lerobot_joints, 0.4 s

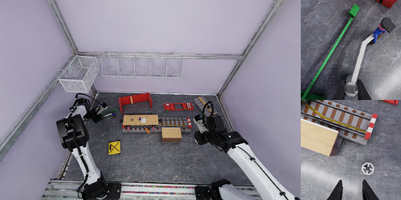R joints 15 65 56 -52 -3 -6, 269 -222 169, 46 18 -87, 36 -93 -1, 29. L joints 24 127 94 -43 26 63, 457 427 28, 37 -32 -87, -66 -75 -1, 17. Camera -51 50 859, 64 1 -77, 3 -100 1
{"right_j1.pos": 15.5, "right_j2.pos": 65.0, "right_j3.pos": 56.2, "right_j4.pos": -51.5, "right_j5.pos": -2.8, "right_j6.pos": -5.6, "right_grip.pos": 32, "left_j1.pos": 23.9, "left_j2.pos": 127.2, "left_j3.pos": 93.7, "left_j4.pos": -43.0, "left_j5.pos": 26.3, "left_j6.pos": 63.1, "left_grip.pos": 18}

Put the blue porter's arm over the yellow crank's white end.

{"right_j1.pos": 15.5, "right_j2.pos": 65.0, "right_j3.pos": 56.2, "right_j4.pos": -51.5, "right_j5.pos": -2.8, "right_j6.pos": -5.6, "right_grip.pos": 33, "left_j1.pos": 24.0, "left_j2.pos": 124.7, "left_j3.pos": 97.9, "left_j4.pos": -50.0, "left_j5.pos": 26.3, "left_j6.pos": 63.2, "left_grip.pos": 0}
